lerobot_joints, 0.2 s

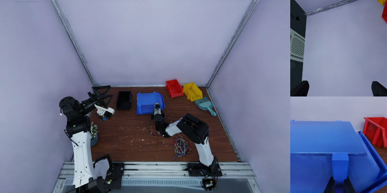R joints 48 122 52 54 44 9, 412 -20 83, 98 5 -19, 6 -100 2, 14. L joints 23 54 60 4 69 96, 274 248 439, 68 -73 7, 23 13 -96, 89. Camera -124 56 881, 64 2 -77, 1 -100 -1
{"right_j1.pos": 48.3, "right_j2.pos": 121.8, "right_j3.pos": 52.0, "right_j4.pos": 54.4, "right_j5.pos": 43.7, "right_j6.pos": 9.0, "right_grip.pos": 16, "left_j1.pos": 22.5, "left_j2.pos": 54.4, "left_j3.pos": 59.8, "left_j4.pos": 4.2, "left_j5.pos": 69.4, "left_j6.pos": 95.8, "left_grip.pos": 98}

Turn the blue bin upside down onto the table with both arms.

{"right_j1.pos": 47.8, "right_j2.pos": 123.9, "right_j3.pos": 53.0, "right_j4.pos": 57.6, "right_j5.pos": 46.4, "right_j6.pos": 8.4, "right_grip.pos": 0, "left_j1.pos": 26.6, "left_j2.pos": 52.4, "left_j3.pos": 57.2, "left_j4.pos": -0.6, "left_j5.pos": 69.2, "left_j6.pos": 92.6, "left_grip.pos": 98}
